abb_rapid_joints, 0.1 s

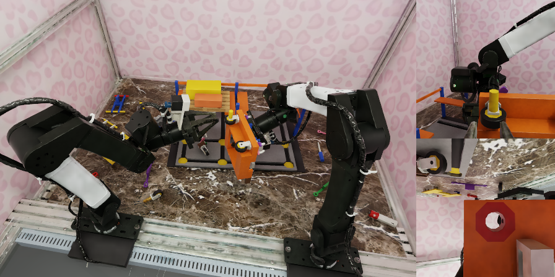R joints 22 107 78 -58 -60 91, 262 -34 155, -32 81 -50, -93 -37 -2, 31. L joints -35 76 18 77 32 -7, 234 30 266, 37 -90 24, -92 -38 -1, 22. Camera -278 -32 746, 67 10 -74, 15 -99 0
T_ROB_R: MoveAbsJ [22.4,106.5,78.1,-57.7,-60.3,90.8], vmax, fine, tool0;
T_ROB_R: g_MoveTo 30.9;
T_ROB_L: MoveAbsJ [-34.9,76.4,18.4,76.8,31.8,-7.1], vmax, fine, tool0;
T_ROB_L: g_MoveTo 21.5;

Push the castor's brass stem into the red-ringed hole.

T_ROB_R: MoveAbsJ [22.4,106.5,78.1,-57.7,-60.2,90.8], vmax, fine, tool0;
T_ROB_R: g_MoveTo 0.0;
T_ROB_L: MoveAbsJ [-34.6,75.6,17.7,77.6,32.9,-7.2], vmax, fine, tool0;
T_ROB_L: g_MoveTo 21.7;
